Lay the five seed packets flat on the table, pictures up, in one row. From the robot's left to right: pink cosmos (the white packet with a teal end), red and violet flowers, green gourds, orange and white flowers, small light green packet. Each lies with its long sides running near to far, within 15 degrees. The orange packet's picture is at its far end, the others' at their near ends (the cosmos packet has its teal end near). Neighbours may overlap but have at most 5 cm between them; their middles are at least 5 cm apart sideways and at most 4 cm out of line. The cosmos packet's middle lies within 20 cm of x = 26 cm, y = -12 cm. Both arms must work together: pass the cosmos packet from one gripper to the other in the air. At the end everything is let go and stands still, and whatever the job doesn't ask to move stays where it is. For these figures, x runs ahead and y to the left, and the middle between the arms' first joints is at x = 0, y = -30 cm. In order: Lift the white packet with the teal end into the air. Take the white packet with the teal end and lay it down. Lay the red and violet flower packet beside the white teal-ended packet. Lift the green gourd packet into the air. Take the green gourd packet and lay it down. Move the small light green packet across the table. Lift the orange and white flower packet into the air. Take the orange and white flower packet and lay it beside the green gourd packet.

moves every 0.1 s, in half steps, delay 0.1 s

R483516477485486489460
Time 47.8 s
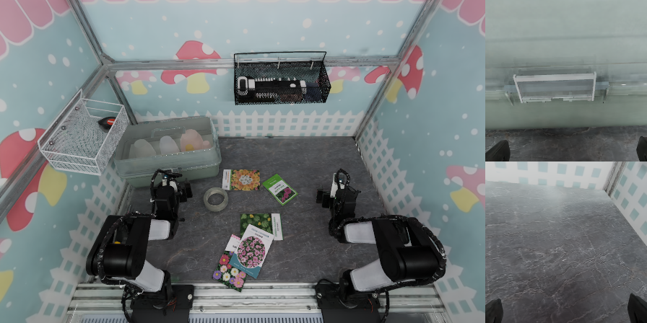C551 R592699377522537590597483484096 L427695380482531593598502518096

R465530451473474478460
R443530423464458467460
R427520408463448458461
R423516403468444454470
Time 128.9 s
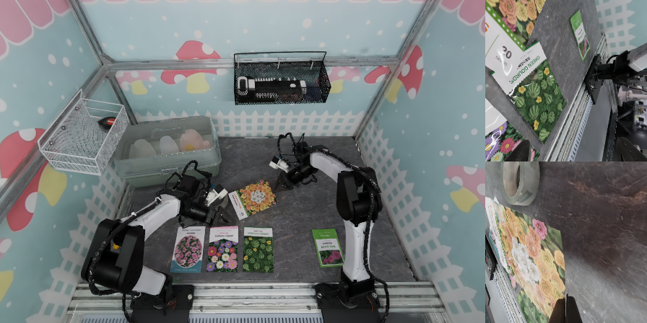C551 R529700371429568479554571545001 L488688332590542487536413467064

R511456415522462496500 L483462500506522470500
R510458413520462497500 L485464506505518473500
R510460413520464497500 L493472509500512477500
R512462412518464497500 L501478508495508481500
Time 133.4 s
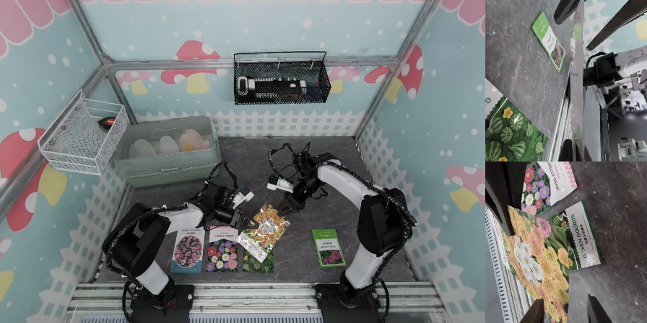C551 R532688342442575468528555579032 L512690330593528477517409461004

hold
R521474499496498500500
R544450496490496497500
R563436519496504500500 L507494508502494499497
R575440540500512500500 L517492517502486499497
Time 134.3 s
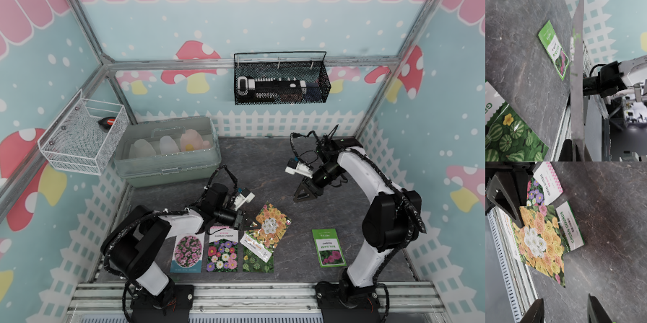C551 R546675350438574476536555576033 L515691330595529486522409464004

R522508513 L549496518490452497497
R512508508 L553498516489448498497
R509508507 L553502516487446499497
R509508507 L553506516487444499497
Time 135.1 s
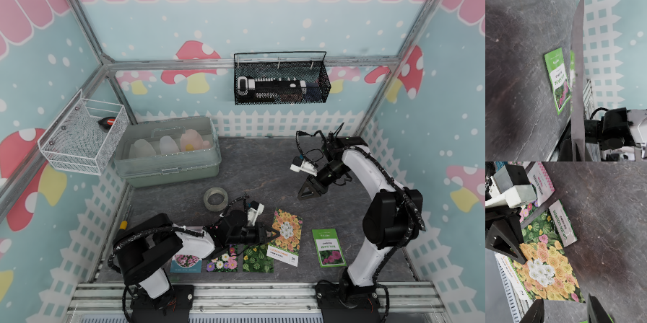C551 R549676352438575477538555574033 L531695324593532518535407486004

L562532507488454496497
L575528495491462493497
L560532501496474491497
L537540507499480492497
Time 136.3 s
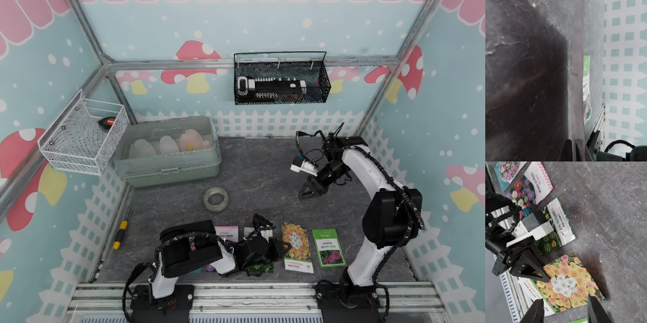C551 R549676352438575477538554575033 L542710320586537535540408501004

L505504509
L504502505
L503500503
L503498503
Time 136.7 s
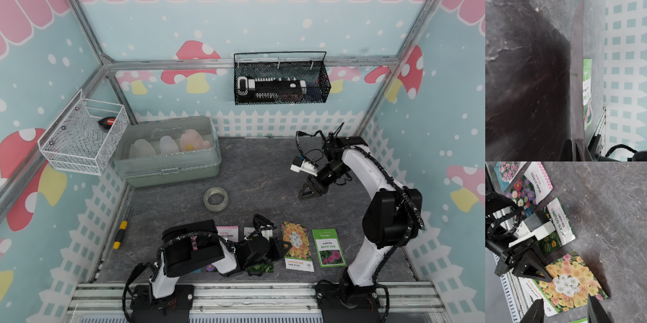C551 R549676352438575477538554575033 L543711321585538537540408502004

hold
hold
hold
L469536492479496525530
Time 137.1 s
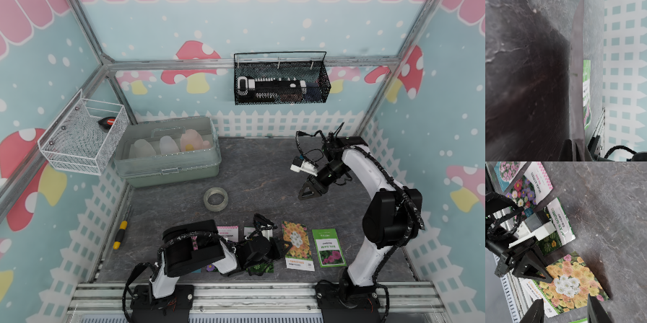C551 R549676352438575477538554575033 L543711321585537537540408502004

L441572486458492548530
L445544495457490546521
L462500508464490530500
L456498497475494524500
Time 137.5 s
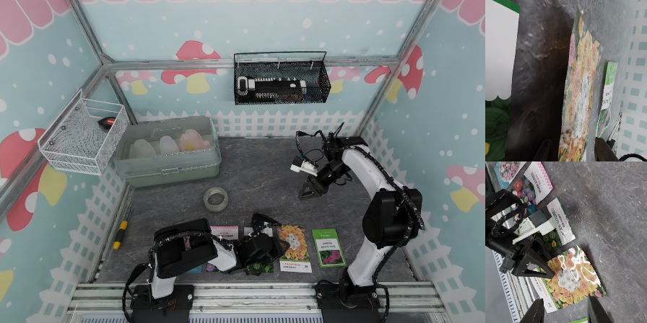C551 R549676352438575477538554575033 L539715322577553535551415515032

L445512480481498522500
L439496468482502522500
L436472466486502520500
L445448472490502512500
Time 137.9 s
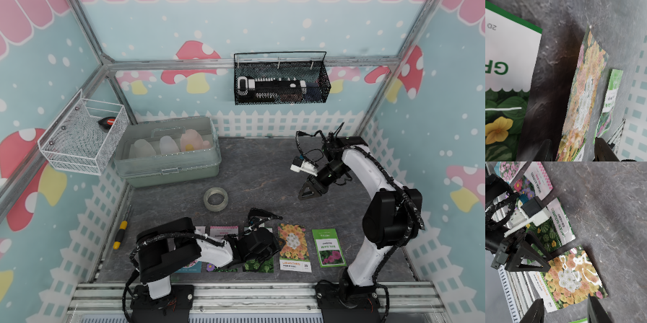C551 R549676352438575477538554575033 L534711322572561533556420523032

L452444473494502507500
L454466475494502507500
L457480476495502508500
L462494478495502508500
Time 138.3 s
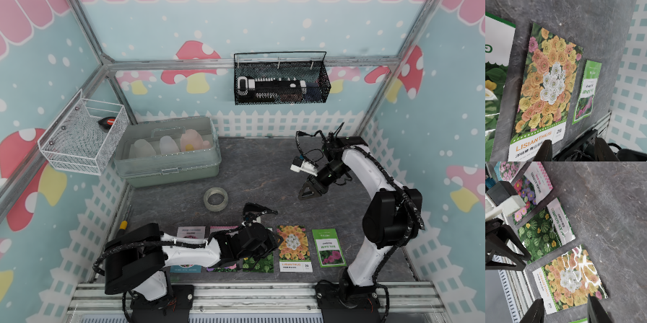C551 R549676352438575477538554575033 L531698320574558533554419522032

L466502483495502508500
L471512485495502508500
L475516486495502508500
L477516485495502508500
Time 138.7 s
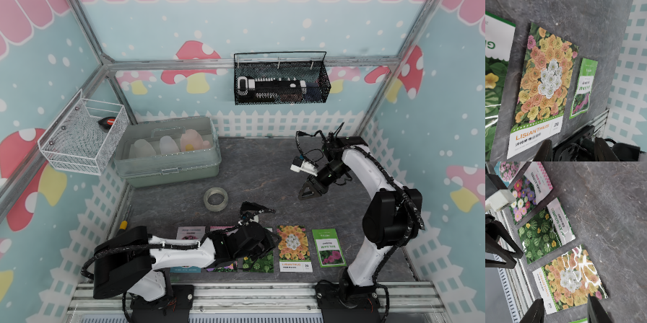C551 R549676352438575477538554575033 L529696319574559533554419523032

L480514486496502506500
L481512488496502506500
L481512488496502506500
L486508490
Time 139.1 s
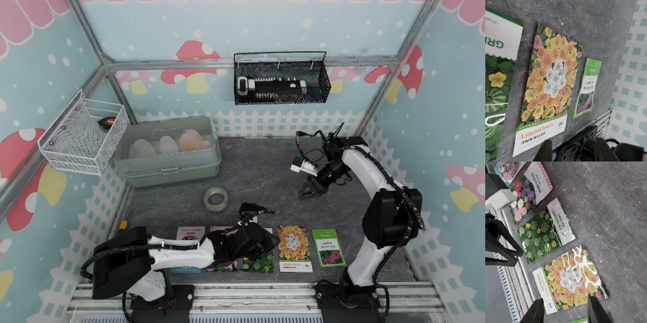C551 R549676352438575477538554575033 L527697318573560533555420523032

L491506493
L496506495
L499504496
hold
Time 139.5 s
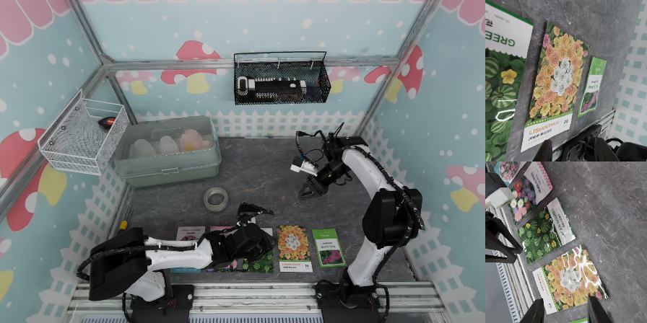C551 R549676352438575477538554575033 L526697318572562532557421524032

hold
hold
hold
hold
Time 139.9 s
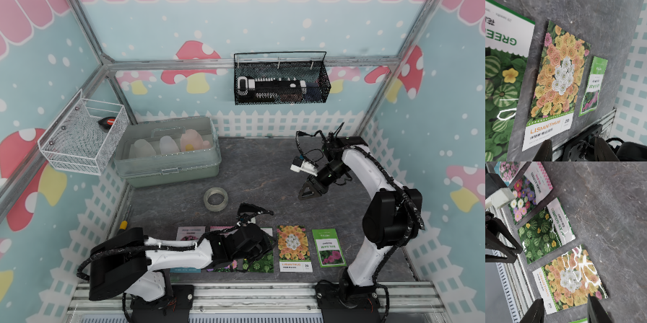C551 R549676352438575477538554575033 L526698317572562532557422524032

hold
hold
hold
hold
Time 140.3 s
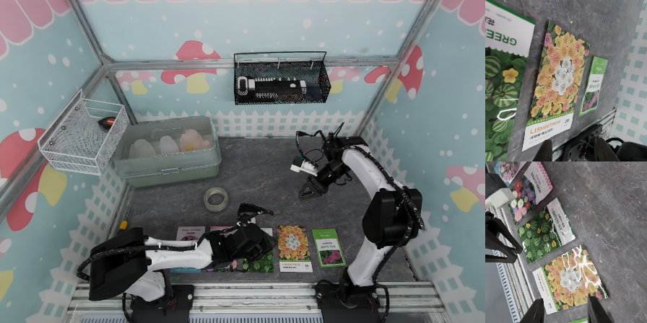C551 R549676352438575477538554575033 L526698317572562532557422524032

hold
hold
hold
hold
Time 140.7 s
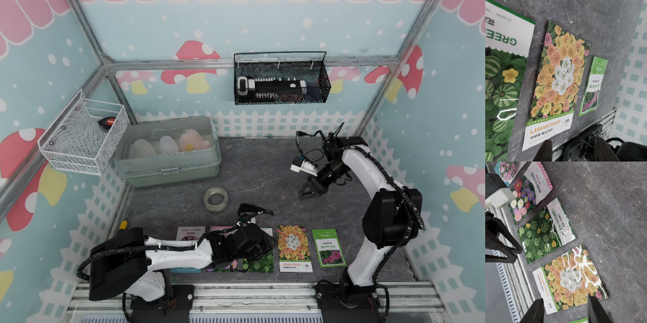C551 R549676352438575477538554575033 L526698317572562532557422524032

done
